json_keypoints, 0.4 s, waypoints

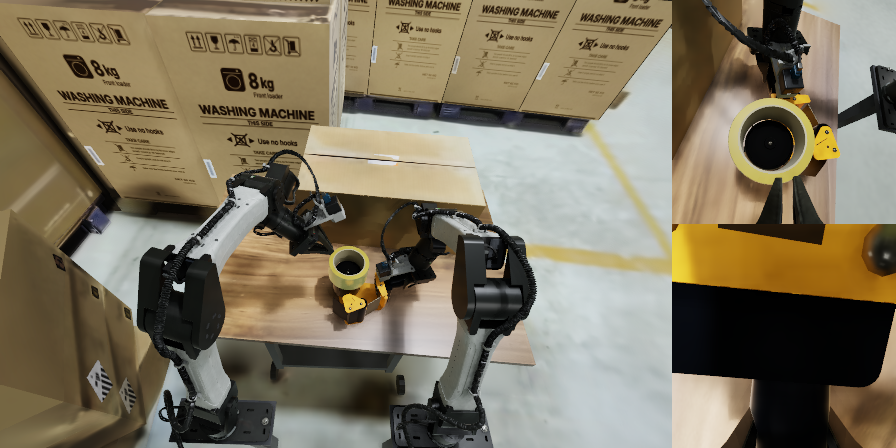R 340 -187 31, -9 23 -97, 95 32 -1, 36. L 326 22 199, -7 -75 -66, -96 -12 24, 8. Camera -82 6 806, 62 0 -78, 3 -100 2
{"right": {"points": [351.1, -215.5, 147.2, 313.4, -196.4, 31.4, 366.4, -178.4, 30.7]}, "left": {"points": [334.2, 111.4, 278.1, 312.7, 19.9, 202.1, 339.6, 23.4, 195.5]}}

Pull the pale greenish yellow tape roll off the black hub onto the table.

{"right": {"points": [351.8, -213.5, 146.8, 330.4, -187.6, 31.1, 349.3, -181.0, 30.9]}, "left": {"points": [324.7, 83.8, 284.0, 324.4, 10.2, 187.7, 351.2, 30.7, 178.3]}}
